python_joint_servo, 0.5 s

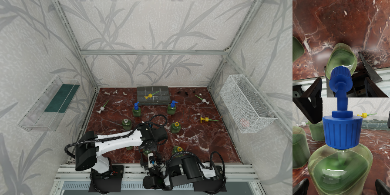R joints 99 130 41 56 83 34, 109 50 35, 96 27 -8, 27 -96 -1, 92. L joints -69 87 66 -63 -7 -60, 124 51 122, 15 -5 -99, -13 -99 3, 60. Camera -115 56 886, 64 1 -77, 1 -100 -1
right.servo_j([1.734, 2.276, 0.716, 0.970, 1.440, 0.598])
right.gripper.move(0.092)
left.servo_j([-1.203, 1.521, 1.159, -1.099, -0.128, -1.054])
left.gripper.move(0.060)

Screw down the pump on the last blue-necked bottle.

left.servo_j([-1.203, 1.521, 1.156, -1.109, -0.121, -1.064])
